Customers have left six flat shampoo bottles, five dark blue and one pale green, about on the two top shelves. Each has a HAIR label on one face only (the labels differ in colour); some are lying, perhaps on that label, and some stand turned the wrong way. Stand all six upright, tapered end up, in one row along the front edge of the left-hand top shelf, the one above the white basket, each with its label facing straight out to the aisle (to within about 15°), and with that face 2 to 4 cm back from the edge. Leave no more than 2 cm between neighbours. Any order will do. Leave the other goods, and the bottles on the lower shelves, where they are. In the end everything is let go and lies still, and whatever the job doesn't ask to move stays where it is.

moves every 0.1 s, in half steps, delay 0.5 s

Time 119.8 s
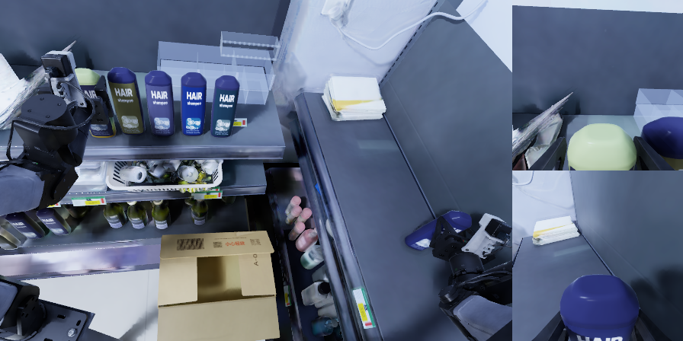C555 R652637325526517595596501474055 L436611373488498599599495512066

R436410541512492489490 L491560459473492506500
R435414540512494489490 L494562446473492506500
R437412539514494489490 L497564433473492508500
R439408539516496488490 L498564427471490509500
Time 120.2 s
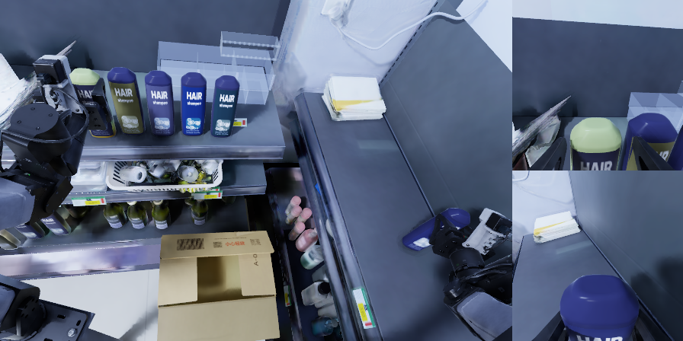C555 R648634327524524594597505474055 L438607366491494599599493509066

R440402541520496487490 L489564451471488509500
R440398541522496487490 L482570477470488511500
R443396540522496487490 L480580494468488513500
R442392540522498489490 L483580498468490513500
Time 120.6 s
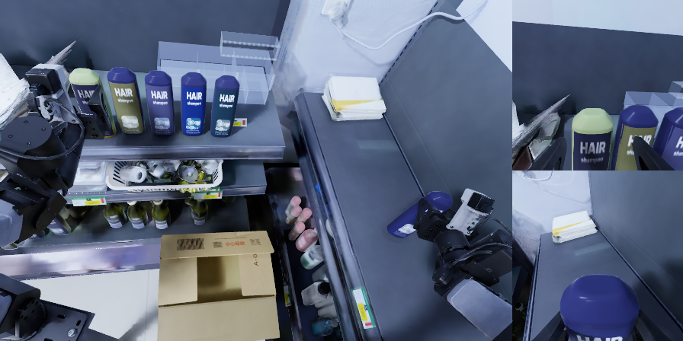C555 R635631335518527595598505480055 L440607358493494600599492507066

R440390541524498488490 L483572498472490513500
R442390540524498488490 L485568497472492513500
R439390539524498490490 L487562499476492510500
R439390539524498490490 L492550500479496509500
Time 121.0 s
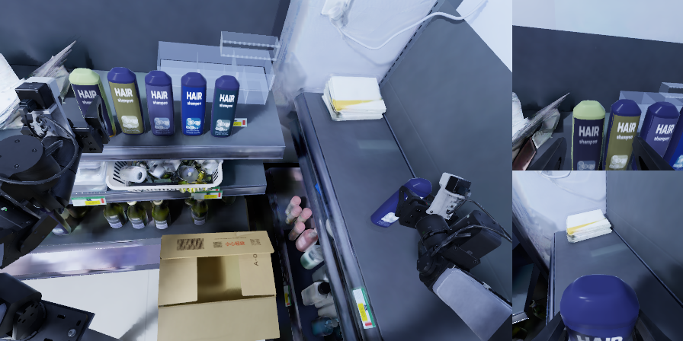C555 R623629341512528595599504486055 L441605352492493599599491507066

R443390536525500492490 L494536499483496508500
R441392538527500494490 L498528500487498505500
R441394538525500494490 L498518500493500504500
R443398538526500496490 L500508500
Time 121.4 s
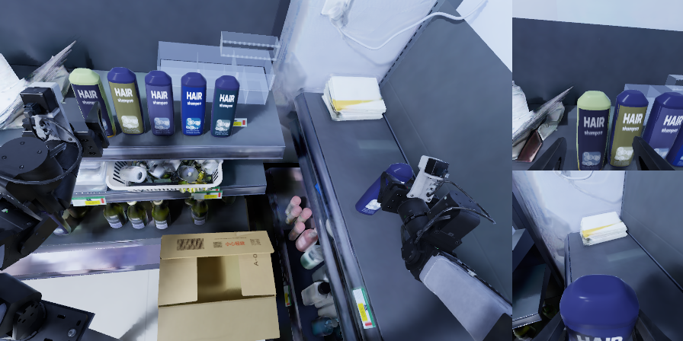C555 R611626348508529595600503491055 L440610352490499599599493510066

R440404541524500497490
R440412541522500497490
R442422542520500497490
R440424541518500500490
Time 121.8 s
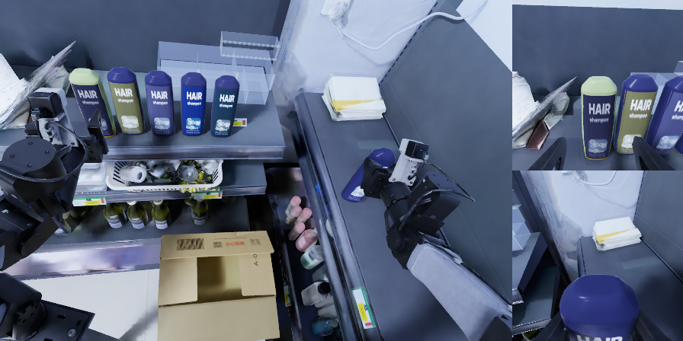C555 R599621354505527596600502495055 L439614352488505599599497512066

R440422541518502500490
R442418540521502501490 L502496502
R438416541523502501490 L502496502
R438418541521502503490 L502496502
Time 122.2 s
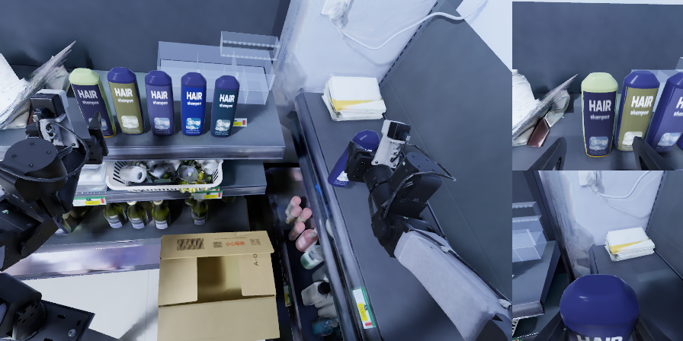C555 R586616360501525597600500499055 L439615351488505599599497513066

R439420539521502503490 L502496502
R437420539521500503490 L502496502
R437422539521500503490 L502496502
R439424539521502503490 L502496502
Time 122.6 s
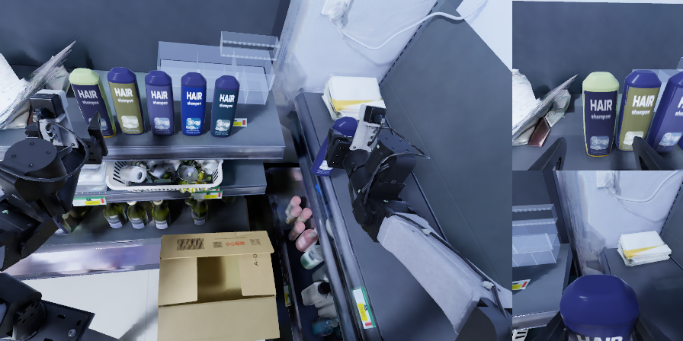C555 R574613366498525597600499502055 L438615351487505599599497513066

R435428540520500506490 L502496502
R433432540520500506490 L502494500
R435434540520500506490 L502494500
R435442538518498506490 L502494500
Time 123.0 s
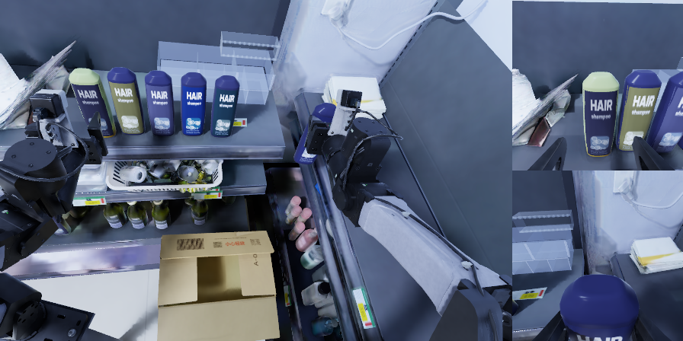C555 R561611372495524597600499505055 L438615351487506599599497513066

R435448538518498506490 L502494500
R441450536518498506490 L502494500
R461446527518500508490 L502494500
R470446523518500508490 L500494500
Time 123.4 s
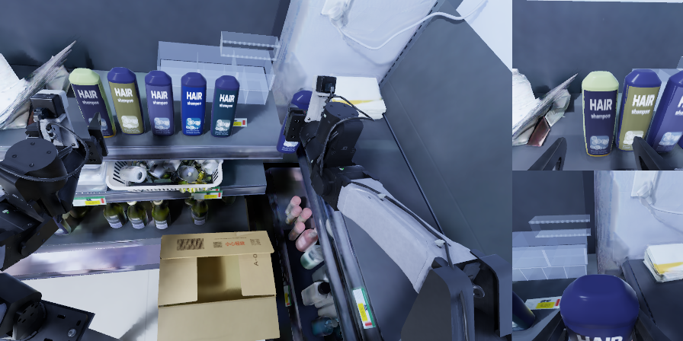C555 R548611378492524597600498508055 L439615352488506599599498513066

R476444522518502508490 L500496500
R476442522520500508490 L500496500
R476442520520500508490
R479442515518500508490
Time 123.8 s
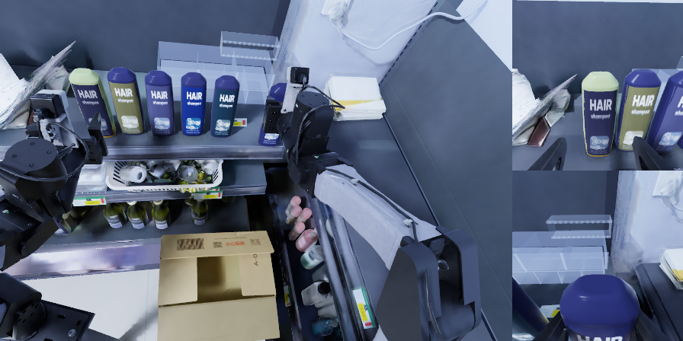C555 R537613383488525596599498513055 L439615352488506599599497513066

R481442517518500508490
R483446514518500508490
R485448514518500508490
R485450514516500509490
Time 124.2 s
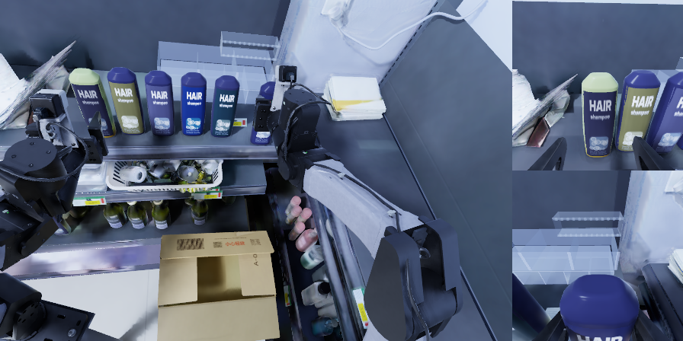C555 R533615385487525596599497514055 L439615352488505599599497512066

R485452514516500509490
R488452511516500509490
R494452508516500509490
R495452507516500507490
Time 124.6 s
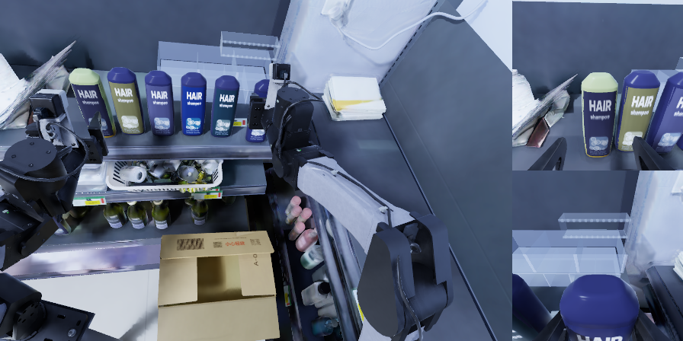C555 R530615387486525596599498515055 L439615352488505599599497512066

R495452507516500507490
R495450507516500509490
R495452507516500507490
R497452505514500507490
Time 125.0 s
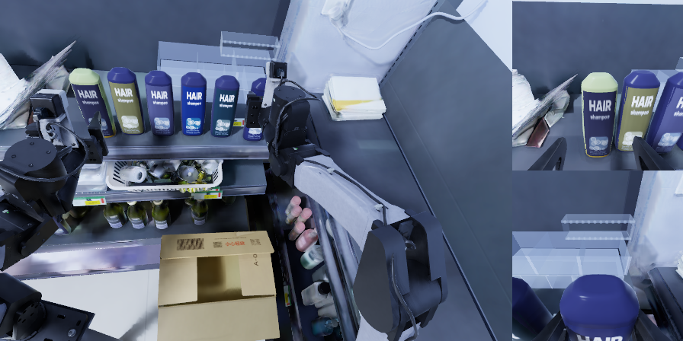C555 R529615387486524596599498515055 L439615352488505599599497512066

R499456504514500507490
R500464502512500506490
R502476500507500503490
R502486500
R502490498
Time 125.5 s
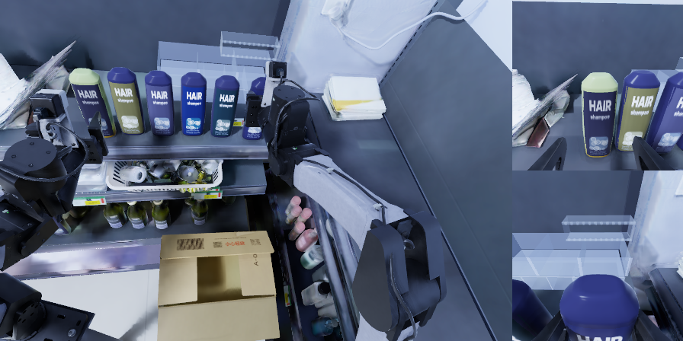C555 R528614388486522596599499515055 L439615352488505599599497512066

R502492498
R502494498
R502494498
R502494498
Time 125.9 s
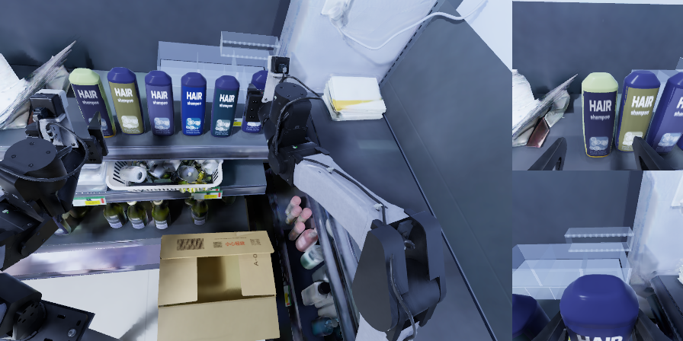C555 R528611389485518597599500515055 L439615352488505599599497512066

R502494498
R502496498
R502496498
R502496498
R502496498
R502496498
R502496498
R492502494496498501490
R484508491494496501490
R479512488492496502490
R477508489494494501490
R482510492496496501490
R488512494
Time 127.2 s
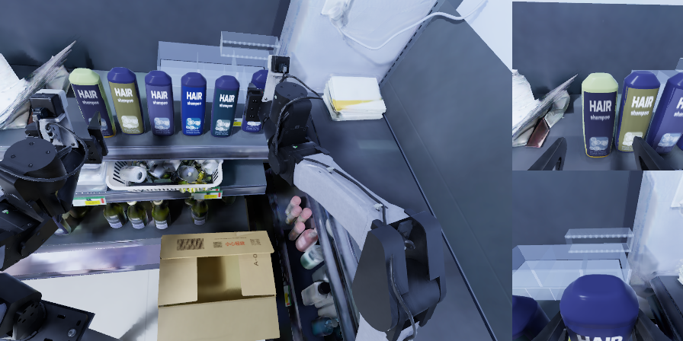C555 R528610389485518597599500515055 L439615352488505599599497512066

R495516497
R495516497
R495520497
R495524497
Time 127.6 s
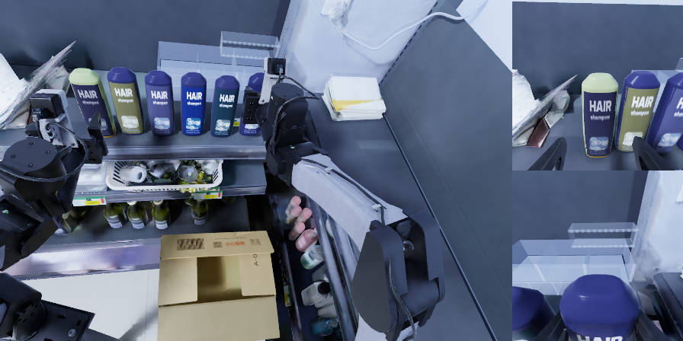C555 R526612387484521597599500517055 L439615352488505599599497512066

R495524497
R495524497
R495524497
R495524497
R495524497
R496520499
R496514499
R496508501
R498510500
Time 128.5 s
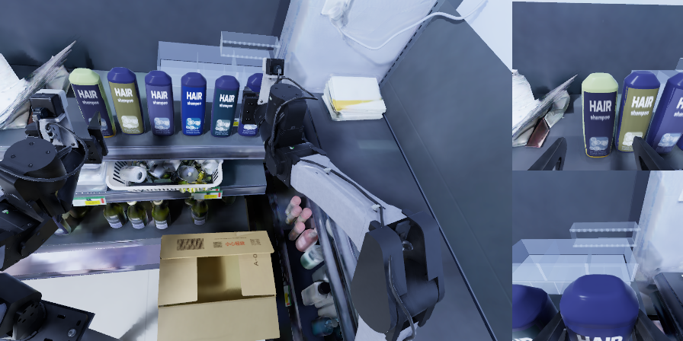C555 R526613387484520597599500517055 L439615352488505599599497512066

R498510502
R500510502
R500510502
R500510502
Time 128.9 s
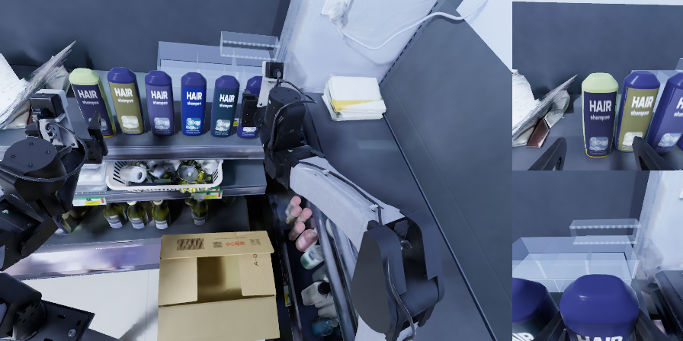C555 R526614387484520597599501517055 L439615352488505599599497512066

R500510502
R500510502
R500510502
R500510502
R502510502498500500514
R504510501498500500511
R502508502498500500510
R504522499493500497500
R506532490487500495500
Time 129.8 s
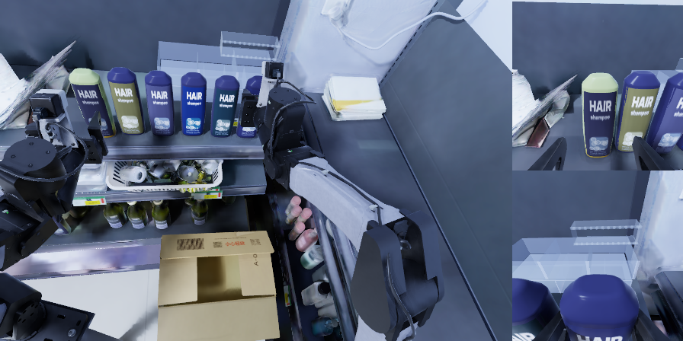C555 R525614387483520597599501517055 L439615352488505599599497512066

R508536482484500493500
R508536472484498493500
R510532463484500493500
R512512454488500494500
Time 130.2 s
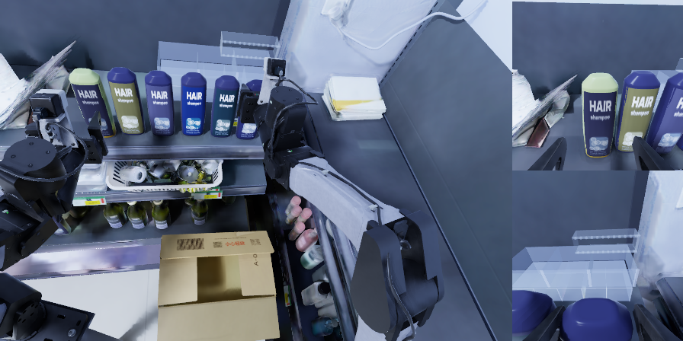C555 R525610388483514598599502517066 L439615352488505599599497512066

R511490450493500497500
R511482442
R509484440
R512490427493500497500
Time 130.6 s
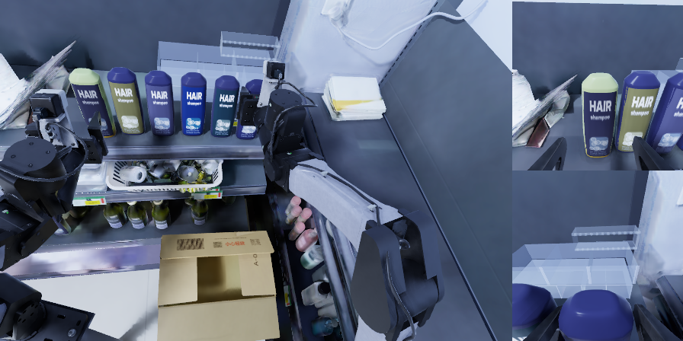C555 R526615386483518597599502517066 L439615352488505599599497512066

R513492423493500497500
R514494427493502495500
R514492437495504497500
R515498447493506495500
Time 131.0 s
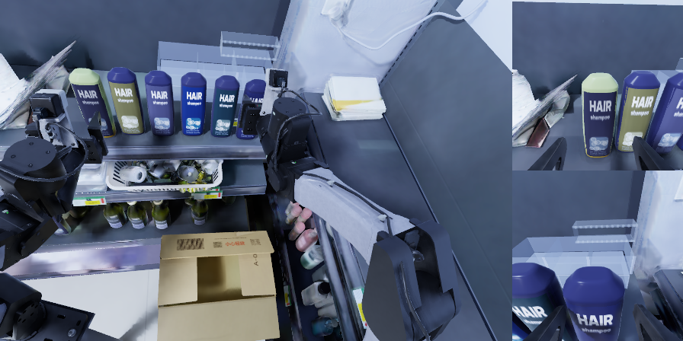C555 R527612380482517597598502518066 L439615352488505599599497512066

R518506453491506496500
R519510459491506496500
R518512463490506494500
R517514465490506494500
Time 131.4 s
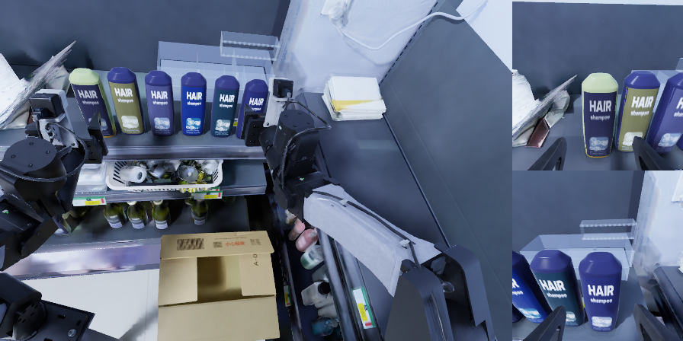C555 R527609370480517597598502520066 L439615352488505599599497512066

R515514468490506494500
R515516466490506494500
R517514467490506494500
R516516472490506494500
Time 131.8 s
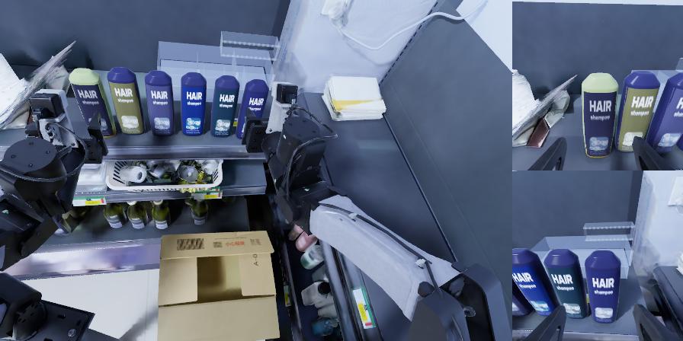C555 R528607365480516597598503520066 L439615352488505599599497512066

R515516478490506494500
R514520482490506494500
R513522485490506494500
R513520485490506494500
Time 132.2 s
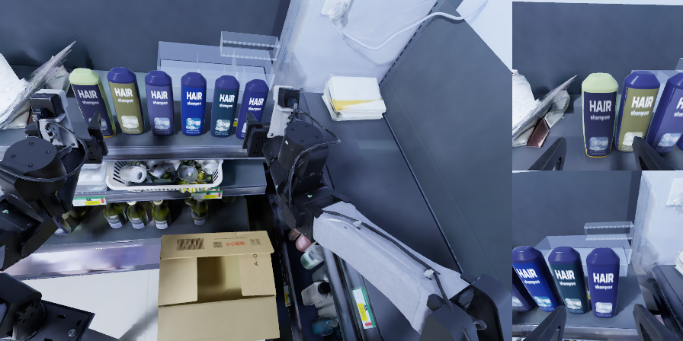C555 R528607362480516597598503520066 L439615352488505599599497512066

R513518485490506494500
R511516487490506494500
R508518490490504494500
R505520495491502496500
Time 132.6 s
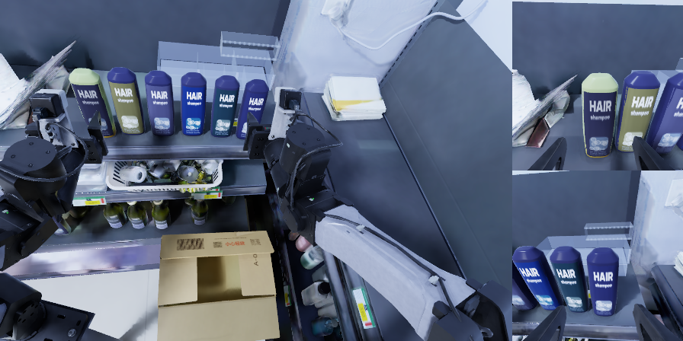C555 R528607361480516597598503520066 L439615352488505599599497512066

R503520497493500495500
R502512500
R500504500
hold
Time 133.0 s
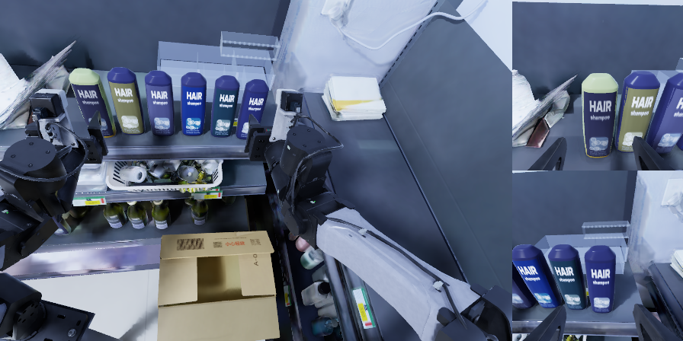C555 R530606359482517597598502518066 L439614352488505599599497512066

R500496502
R500496502
R500496502
R500496502
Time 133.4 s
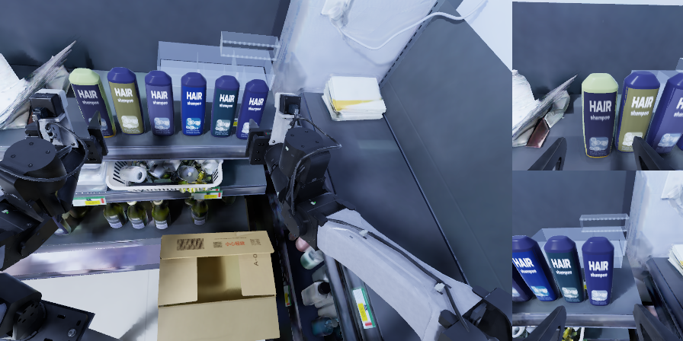C555 R530609359483521596599501517066 L439614352488505599599497512066

R498496502
R498496502
R498496500
R498496500
R493502522502502502500
R489506543504504501500
R486510565506504501500
R483516578508506500500
R485520579506506499500
R492516582508506498500
R498508579508506498500
R500508572506504499500
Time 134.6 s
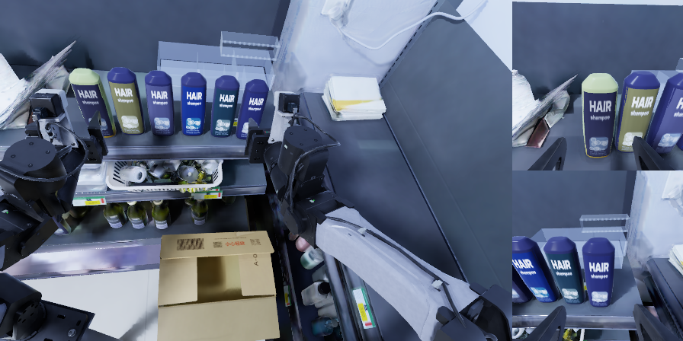C555 R528609362483520597599501517066 L439614352488505599599497512066

R499512560
R498512544
R496518538
R496522536
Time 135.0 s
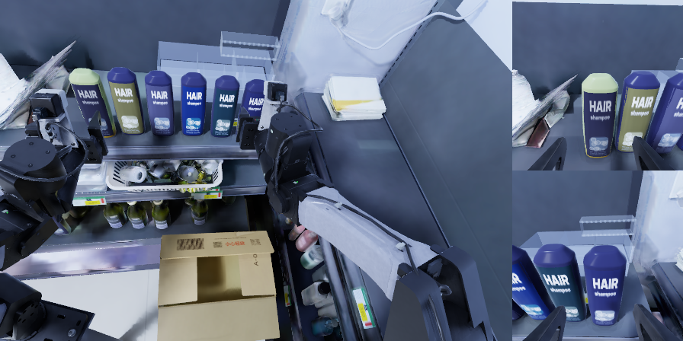C555 R526612373484518597599501516066 L439614352488505599599497512066

R496522538
R496528536
R496528536
R495530534497500495500
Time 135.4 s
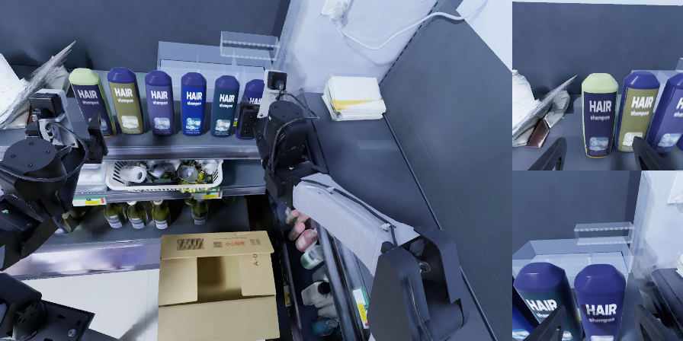C555 R526611378486516598599502514066 L439614352488505599599497512066

R495532534497498495500
R498534527495498495500
R499534521495498495500
R498532517495498495500
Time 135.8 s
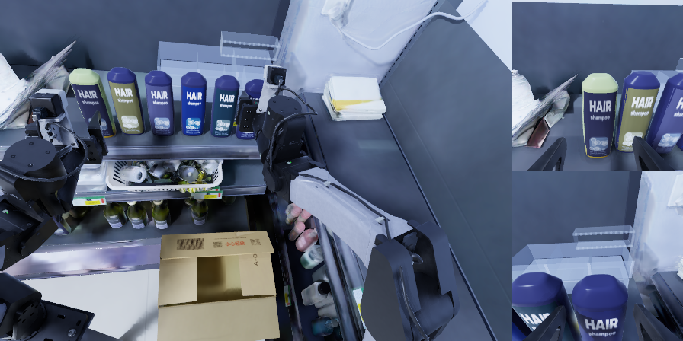C555 R525610382487514598599502513066 L439614352488505599599497512066

R496530517495498495500
R496530517495498495500
R496530517495498495500
R499532513495498495500
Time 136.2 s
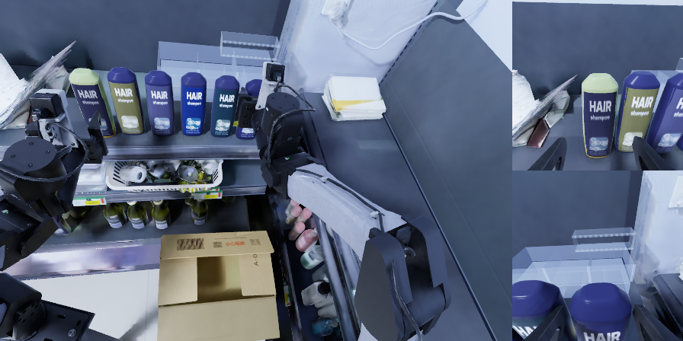C555 R525610384487514598599502513066 L439614352488505599599497512066

R499524506495498495500
R500510502
hold
R498496500
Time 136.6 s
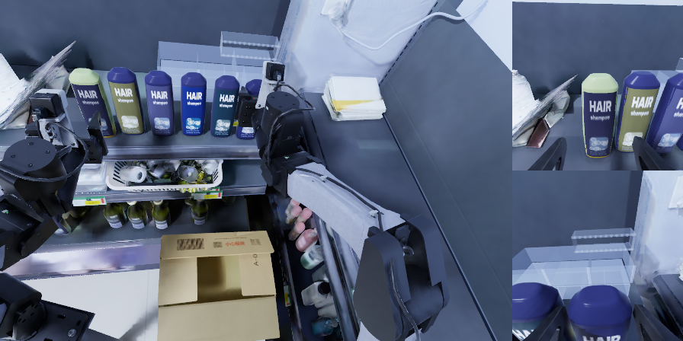C555 R525611385487514598599502513066 L439614352488505599599497512066

R500496500
R500496500
hold
hold
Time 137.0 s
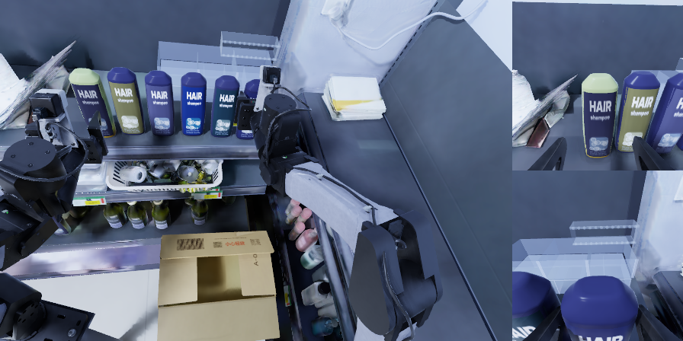C555 R525615386486517598599500514066 L439614352488505599599497512066

R500498500500500500460
R500498500500500500460
R500500500500500500460
R500498500500502502460
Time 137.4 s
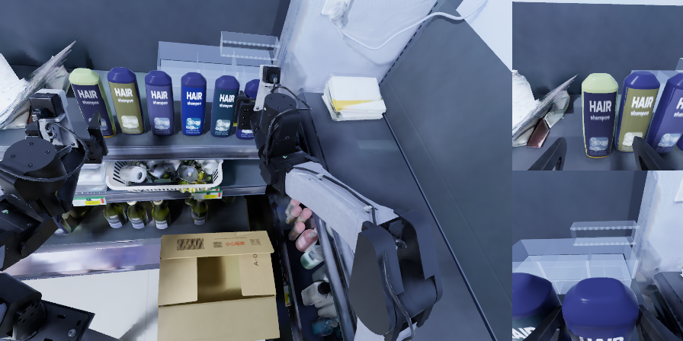C555 R525614386486517598599500514066 L439614352488505599599497512066

R500500500500502500460
hold
hold
R500492500
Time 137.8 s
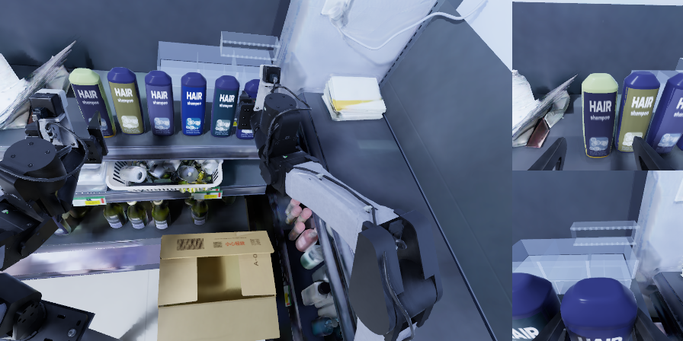C555 R525614386486517598599500514055 L439614352488505599599497512066

R500486500
R501480504
R502476508
R501478512
R501478514505500503490
R503484514507500505490
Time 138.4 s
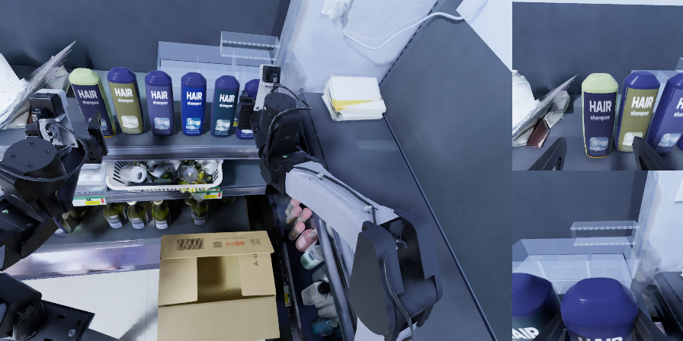C555 R525614386486518597599500514055 L439614352488505599599497512066

R503488512507500505490
R504492509507500505490
R504496509507502505490
R506496507507502505490
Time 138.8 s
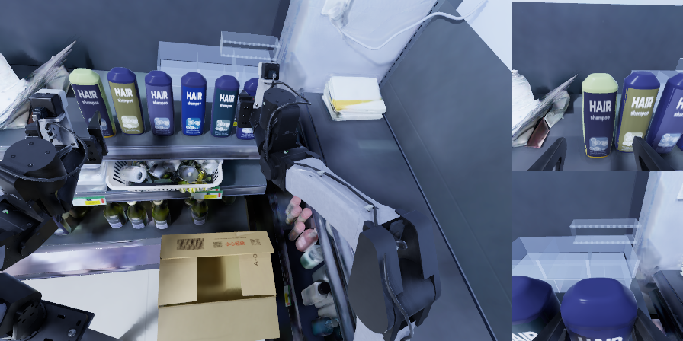C555 R524614387486520597599499514055 L439614352488505599599497512066

R506496507507502505490
R506496507507500505490
R506496507507500505490
R505496505507500503490
R505496505507502503490
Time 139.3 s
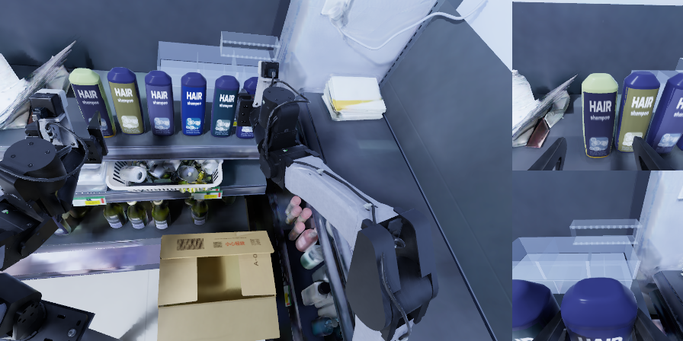C555 R524614387486520597599499514055 L439614352488505599599497512066

R505496505505502503490
R504496501
R502496500
hold
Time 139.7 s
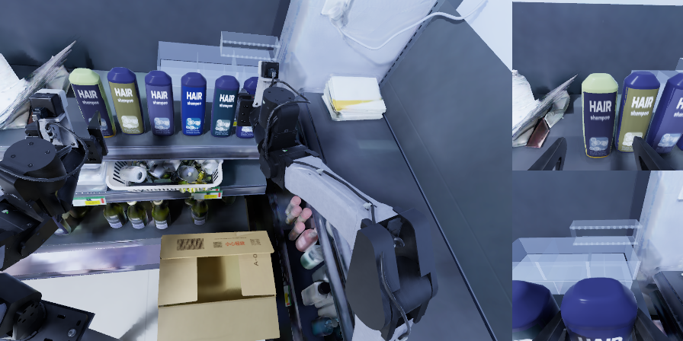C555 R524614388486519597599499514055 L439614352488505599599497512066

hold
hold
hold
R502498500500500500514
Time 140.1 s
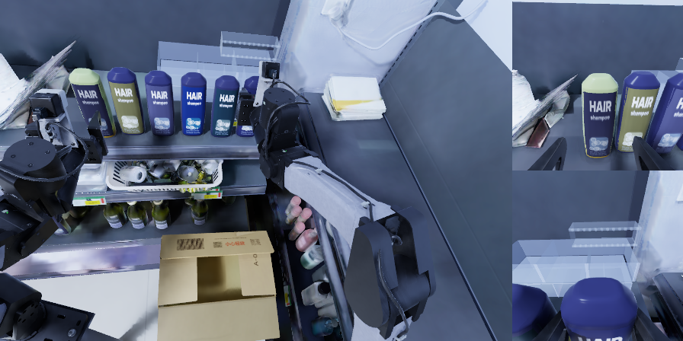C555 R525614388486518597599500514055 L439614352488505599599497512066

R504498499500500500511
R504498499500500500510
R502504498
R501508487
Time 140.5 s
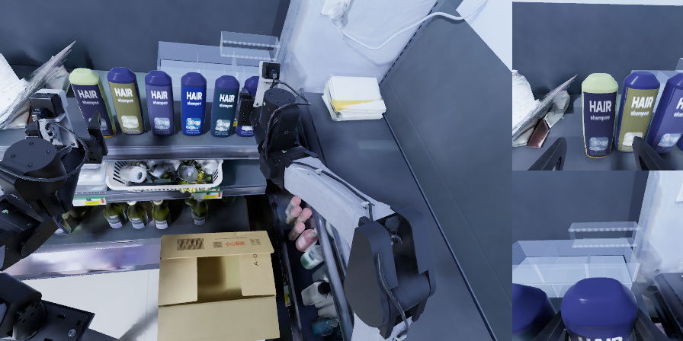C555 R525614388486517598599500514055 L439614352488505599599497512066

R499510478495498497500
R501506469
R501488461
R501462452
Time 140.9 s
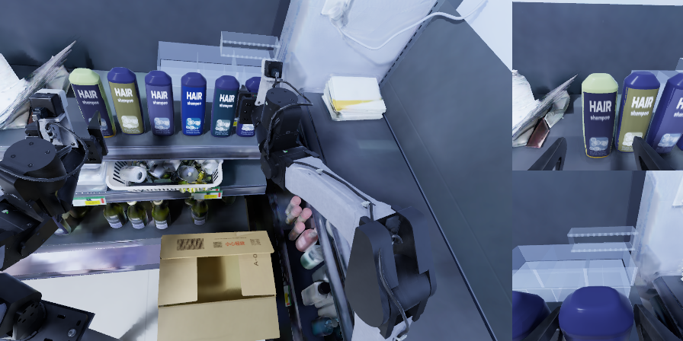C555 R526612389487514598599501513066 L439614352488505599599497512066

R502442448507498503500
R503438444507500503500
R503442442507500503500
R502450428
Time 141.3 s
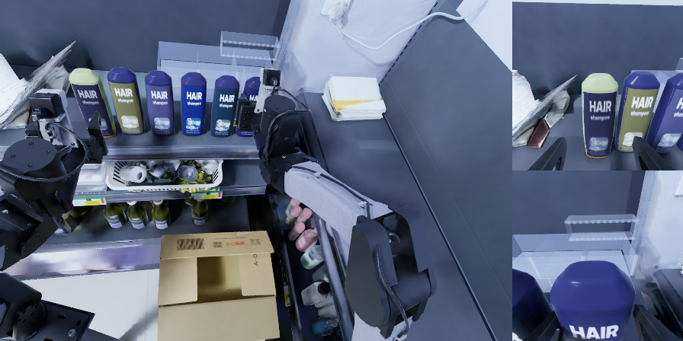C555 R526620387487520597599499514066 L439614352488505599599497512066

R501456422
R500458436
R500456445
R503462452
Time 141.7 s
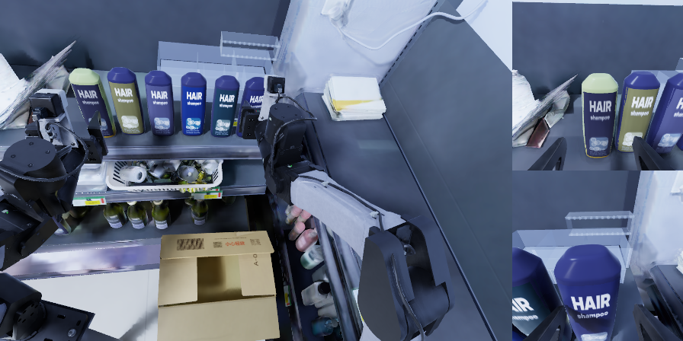C555 R529617380486519597599500514066 L439614352488505599599497512066

R503470450
R502470454
R501468461
R502470465
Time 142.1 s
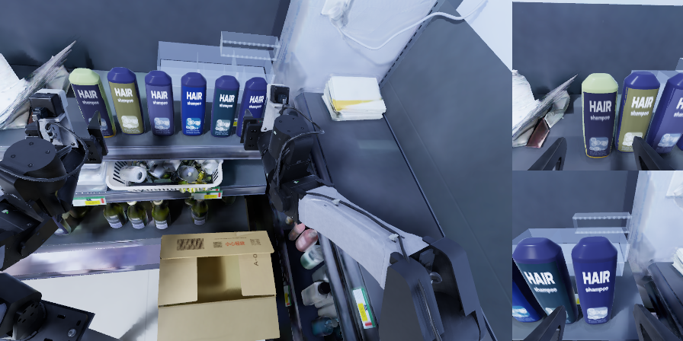C555 R529614371485518597599500515066 L439614352488505599599497512066

R501470467
R501472467
R501474467
R501476469
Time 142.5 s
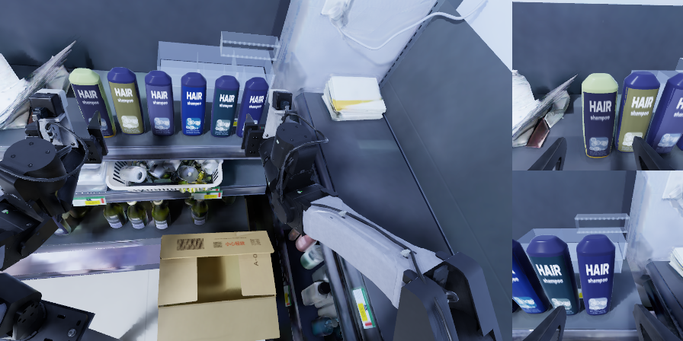C555 R529613366485518597599499515066 L439614352488505599599497512066

R500476475
R500476482
R500478484
R498478484
